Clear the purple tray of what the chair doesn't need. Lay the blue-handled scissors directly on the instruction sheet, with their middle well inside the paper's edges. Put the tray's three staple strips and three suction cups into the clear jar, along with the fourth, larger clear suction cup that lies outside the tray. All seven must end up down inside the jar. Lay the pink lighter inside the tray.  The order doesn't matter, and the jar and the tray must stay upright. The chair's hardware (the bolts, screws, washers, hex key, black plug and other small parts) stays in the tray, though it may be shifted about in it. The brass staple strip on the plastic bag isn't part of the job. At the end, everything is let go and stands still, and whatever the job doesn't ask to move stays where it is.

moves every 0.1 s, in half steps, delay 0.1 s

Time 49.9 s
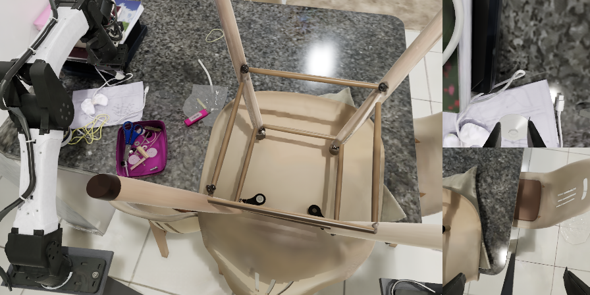C558 R619603330503587549600501492092 L418666420502598521600500491023

L448412432
L431360432512504499500
L449368458516504500500
L450380452514506498500
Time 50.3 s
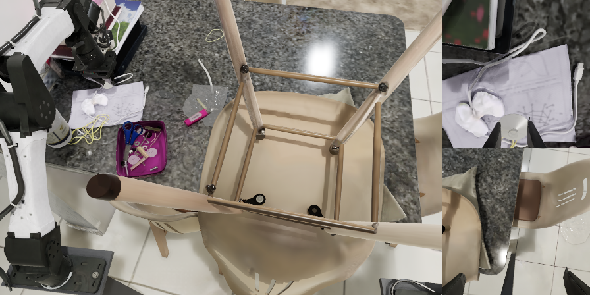C558 R619603330503587549600501492092 L410659409501599516600500492023

L447402430506508499500
L444416418502508500500
L441412427508508499500
L450418432510508497500
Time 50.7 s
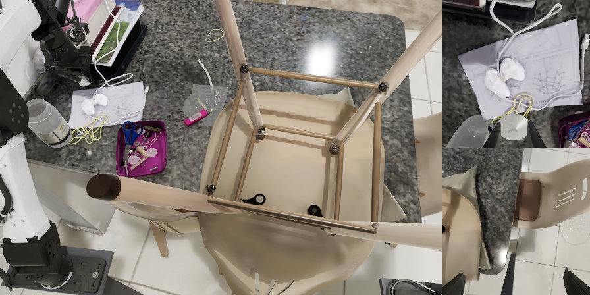C558 R619603330503587549600501492092 L399647398500599516600501493023

L470438449508508497500
L470450447506508497500
L464460438504510498500
L453458427504508498500
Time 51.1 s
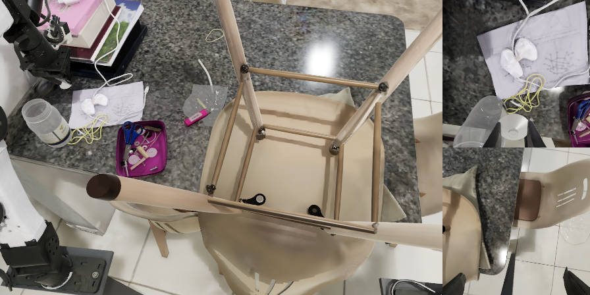C558 R619603330503587549600501492092 L394643391500599516600501492023

L463454444508508497500
L472460451510508497500
L478470452508510497500
L476476454508508497500
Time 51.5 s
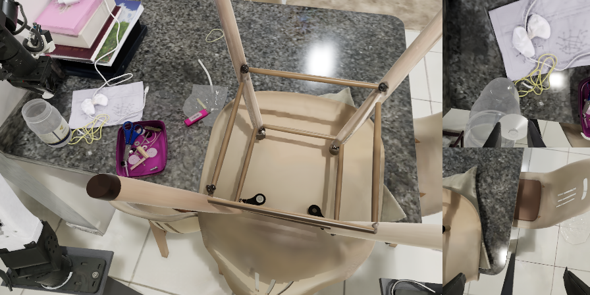C558 R619603330503587549600501492092 L386641381501599515600500491023

L478472464510508499500
L483470472510508499500
L492478483510508499500
L497484488510506499500
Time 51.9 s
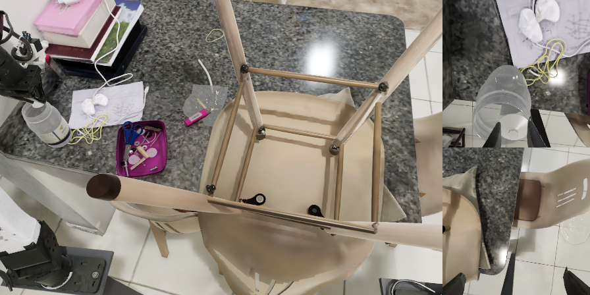C558 R619603330503587549600501492092 L382642375501599514600500490023

L501488492510506499500
L499488490510506497500
L499486492510504499500
L499488490510504499500
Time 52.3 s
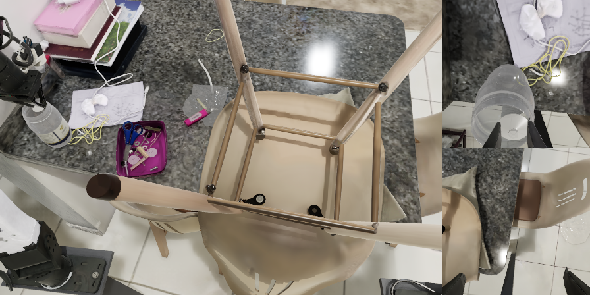C558 R619603330503587549600501492092 L382644375502599515599500490023

L501486492508504499500
L501486492506504497500
L500484496504504498500
L500480498506504497500
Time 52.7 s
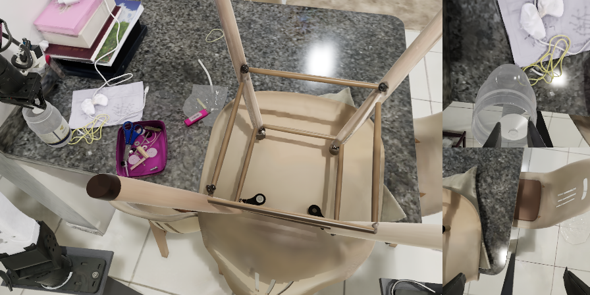C558 R619603330503587549600501492092 L381645374501599516599500489023

L502480498506504497500
L502480498506504497500
L502482498506504499500
L502482500506502499500
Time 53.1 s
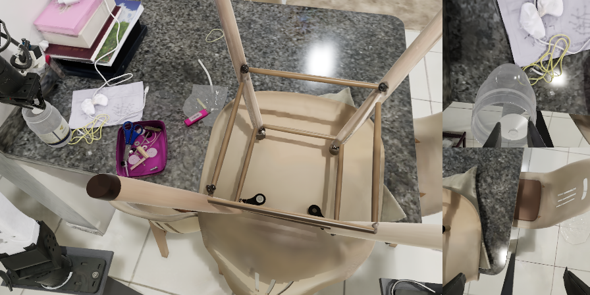C558 R619603330503587549600501492092 L381644374502599516599499488023

L502484500
L500490500
L500494500
hold
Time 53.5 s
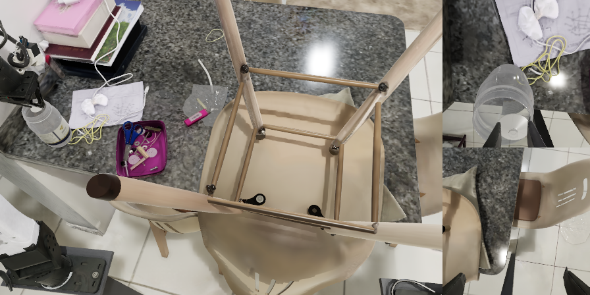C558 R619603330503587549600501492092 L382643373503598518599499488023

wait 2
L494506503
L488516501
L490514501500500500508
L496516498498500500508
L502516498
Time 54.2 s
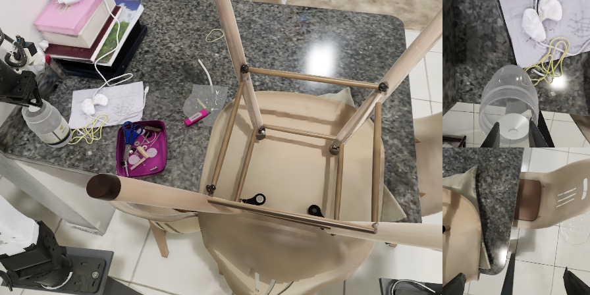C558 R619603330503587549600501492092 L380642374502598519599500488028

L502516498
L502516498
L502516498
L500496500
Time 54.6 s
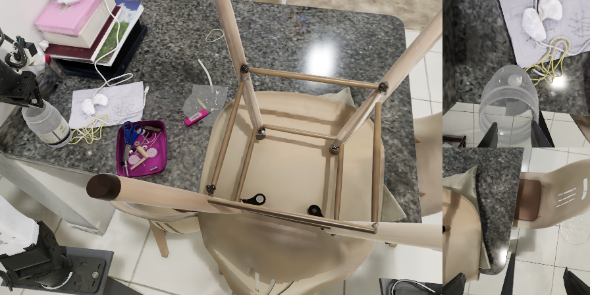C558 R619603330503587549600501492092 L380643374502598519599500488030

L500474502
L528472501498500504500
L555474506503500508500
L551484502503500508500
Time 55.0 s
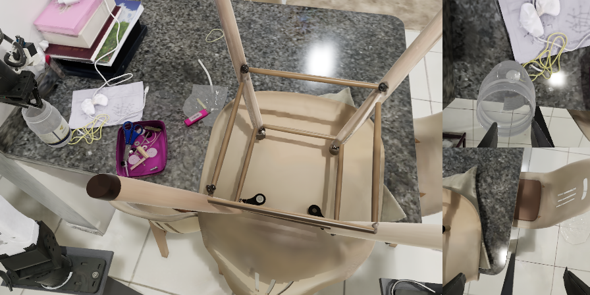C558 R619603330503587549600501492092 L382641373503599517599499488030

L560486493501496510509
L563494484499492512509
L575500483498492514500
L576504483500490516500
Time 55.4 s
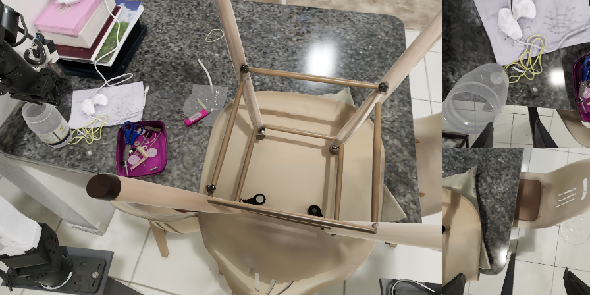C558 R619603330503587549600501492092 L396640371500599517599503484038

L573508485500488516500
L571512485500488516500
L567520486500488518500
L567526486500488518500
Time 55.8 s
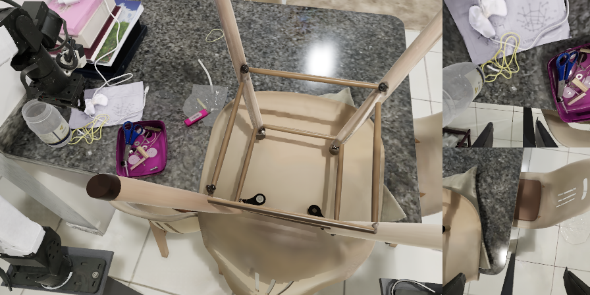C558 R619603330503587549600501492092 L409642369495599516598508483038

L565528486502486518500
L561536489502486518500
L559548489500486520500
L555556489498486520500
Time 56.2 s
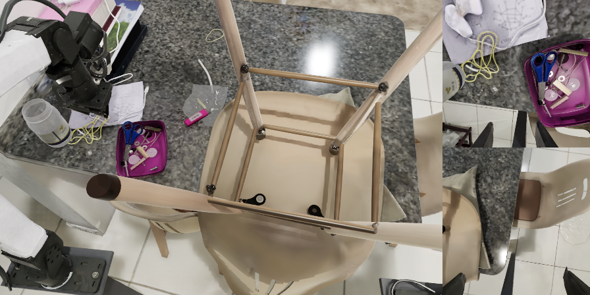C558 R619603330503587549600501492092 L421645366489598517598514484038

L551570490496488521500
L541572491498488520500
L533566492498488518500
L523554493500490518500
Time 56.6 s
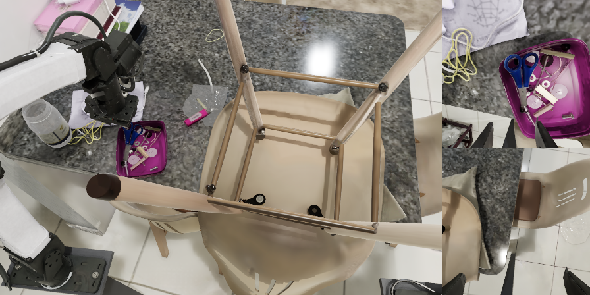C558 R619603330503587549600501492092 L431654365483597516597520485038

L510548499500492514500
L498546500501492512500
L490544501499494510500
L490540499497496510500
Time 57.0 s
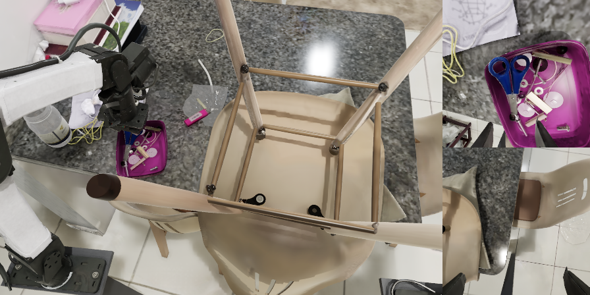C558 R619603330503587549600501492092 L434660364480597516597522488038

L490536499497496510500
L490534499499496510500
L488534499499496510500
L488534499497496510500
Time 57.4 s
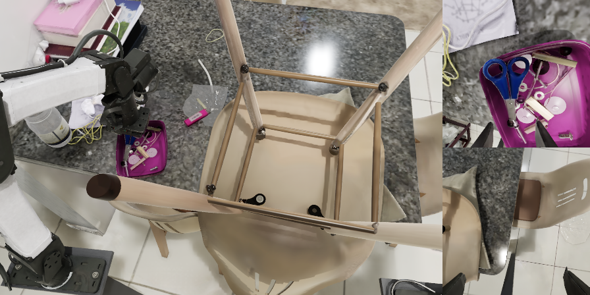C558 R619603330503587549600501492092 L434663364480597516597522488038

L488530499497498510500
L490524499497498510500
L490520499499498510500
L490518499499498510500
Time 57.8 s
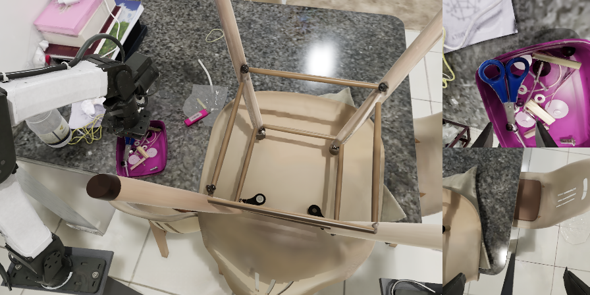C558 R619603330503587549600501492092 L434665364479597516597523488038

L490516499499498510500
L490516501499498508500
L492514501499498508500
L496508500
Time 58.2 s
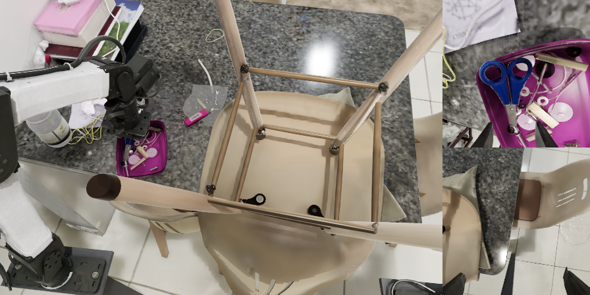C558 R619603330503587549600501492092 L433667364477596516596525488038

L498502500
hold
hold
hold
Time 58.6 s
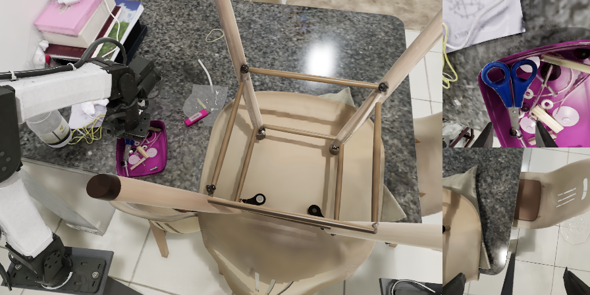C558 R619603330503587549600501492092 L432668365475596516596527489038

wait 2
L496512502
L491520505
L486528504
L484528502
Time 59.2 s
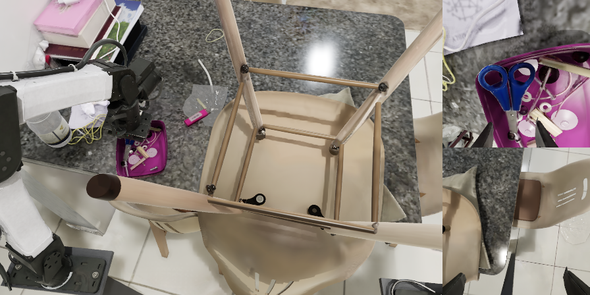C558 R619603330503587549600501492092 L432669365475595517596527489038

L484524504
L485520506
L485520508
L487520508
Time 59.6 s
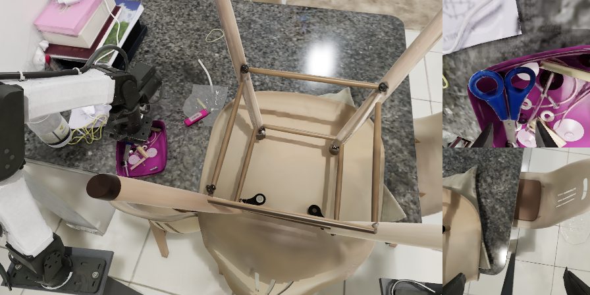C558 R619603330503587549600501492092 L432672365475595517596527489038

L487520508
L486514504
L486510502
L488510499
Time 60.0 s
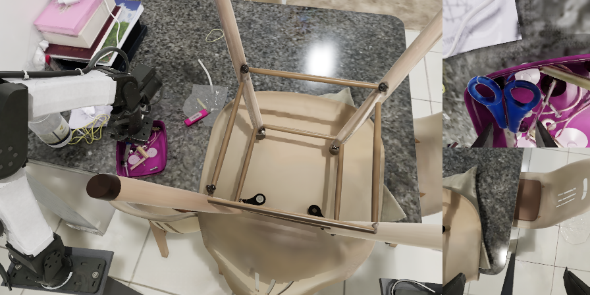C558 R619603330503587549600501492092 L432674366475595517596527489038

L488510499
L488510499
L488510501
L490508499
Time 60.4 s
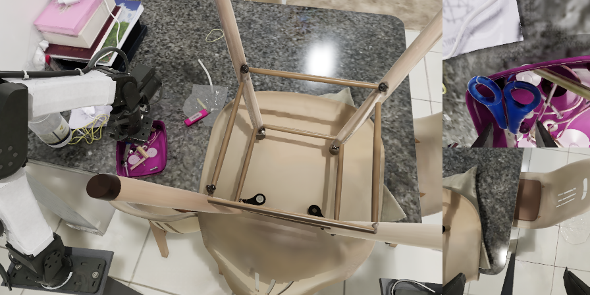C558 R619603330503587549600501492092 L431674367475595517596527489038

L496508497
L500506496
L500506496
L500506496
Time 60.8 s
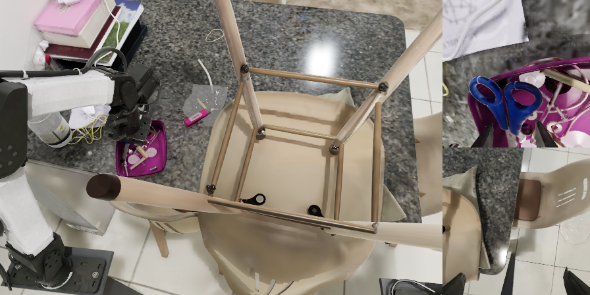C558 R619603330503587549600501492092 L430674367475595517595527488038

L502496500
L502488504
L503470506
L505454509
L516450516507498495506
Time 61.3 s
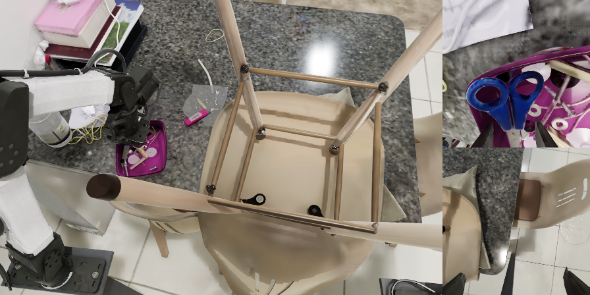C558 R619603330503587549600501492092 L429675364473596512595528487038

L524454519511500493506
L528460513511500493500
L527460511513500494500
L526460515513498494500
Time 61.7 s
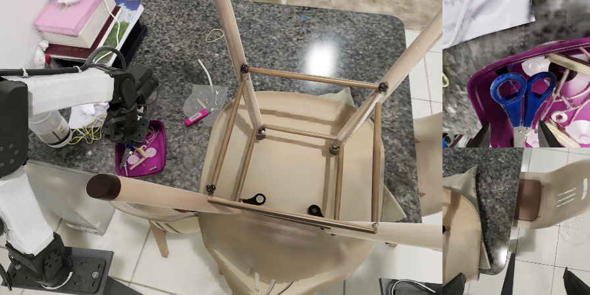C558 R619603330503587549600501492092 L429674364473596510595528487043

L524460515513498494500
L524460515513498494500
L524460517513500494500
L524460517513500494500
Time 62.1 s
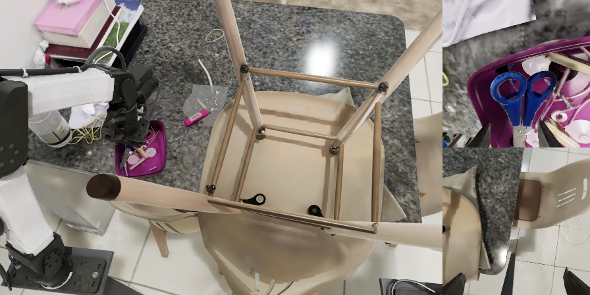C558 R619603330503587549600501492092 L429674364473596510595528487043

L524460517513500494500
L520464518513500494500
L512470515511498495500
L505480509508498497500
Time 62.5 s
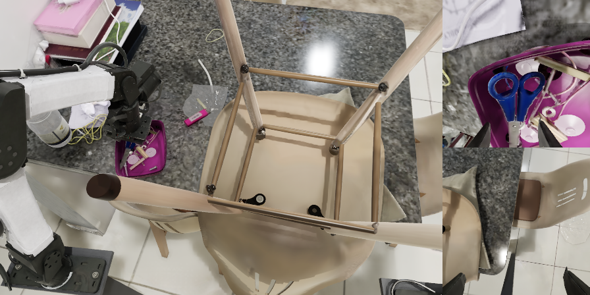C558 R619603330503587549600501492092 L431671365475596513596527488043

L500492504
hold
hold
hold
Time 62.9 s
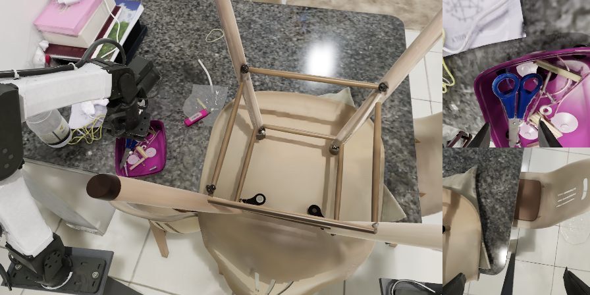C558 R619603330503587549600501492092 L432669366476596515596526490043

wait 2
L496512498496506502500
L494520499494510503500
L492526497492512503500
L490528497492510503500
L487534495490508503500
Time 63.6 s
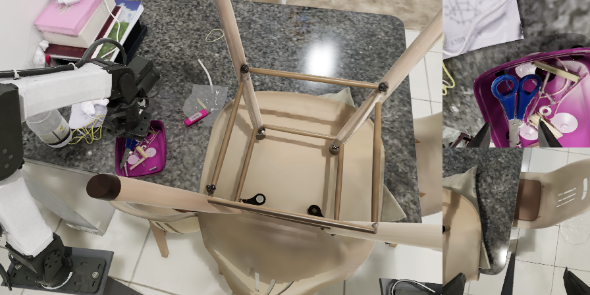C558 R619603330503587549600501492092 L432669366476596516596526487043

L487538493490506503500
L487544493490504503500
L485550492488502503500
L482554488487502506500
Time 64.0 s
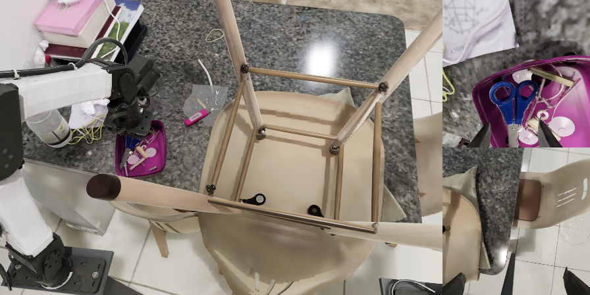C558 R619603330503587549600501492092 L433669368478596519596525485043

L480552484487502506500
L480544482487502506500
L480540482487502506500
L480538484487500506500
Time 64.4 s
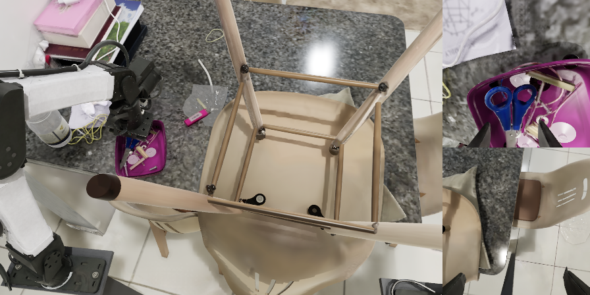C558 R619603330503587549600501492092 L433671368478596519595525484043

L480538484486500504500
L484532486488500503500
L493520491494500501500
L500508498
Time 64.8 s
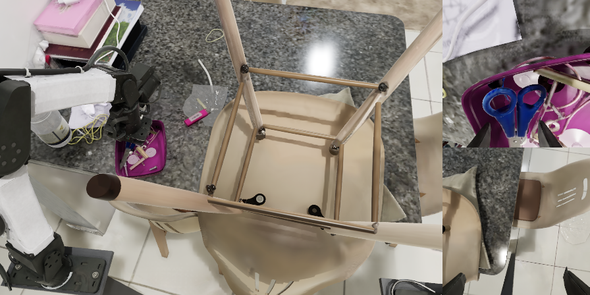C558 R619603330503587549600501492092 L430675366475596514595527483043

L502504498
L502504498
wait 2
L500502498500500500495
L500502498500500500495
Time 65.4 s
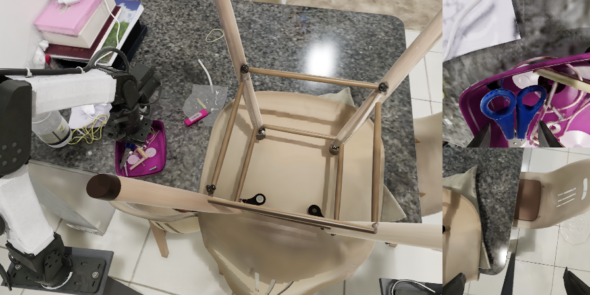C558 R619603330503587549600501492092 L430676366475596514595527483042

L498502498500500500490
L498500498498500502490
L498500498498500502490
L498500498500500502490
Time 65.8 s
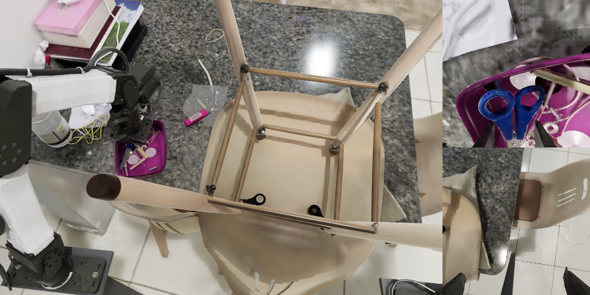C558 R619603330503587549600501492092 L431676366476596514595526483036

L498500498500500502495
L498500498498500502495
L500480500504500500495
L502460502510500497505
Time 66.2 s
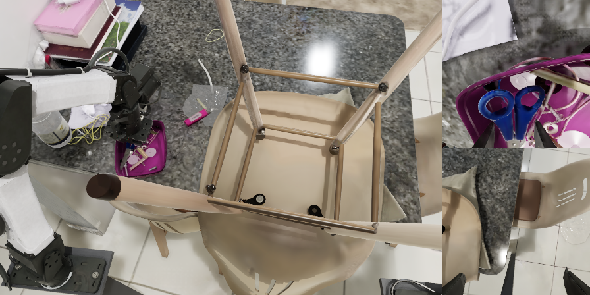C558 R619603330503587549600501492092 L431676366476596514595526483036

L504434503512500497500
L505410505512500497500
L510400515510500497500
L516398530508500497500
L518418534511500495500
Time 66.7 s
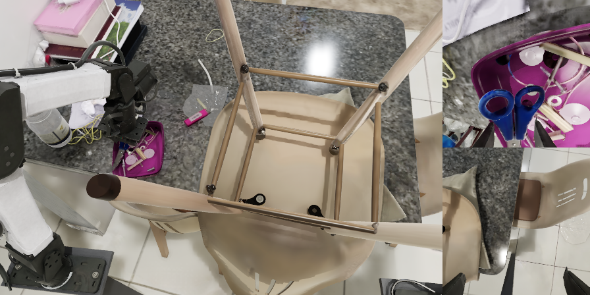C558 R619603330503587549600501492092 L429669362473596508594528481036

L518444532515500494500
L513464523513500494500
L513468521511500495500
L513468521511500495500
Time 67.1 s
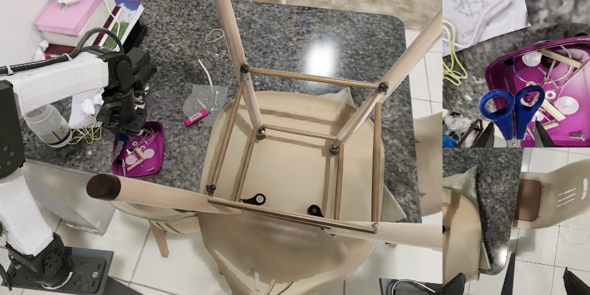C558 R619603330503587549600501492092 L430664364474596509594527482036

L511468521511500495500
L510472517510500497500
L507478509508500497500
L505484505506500497500
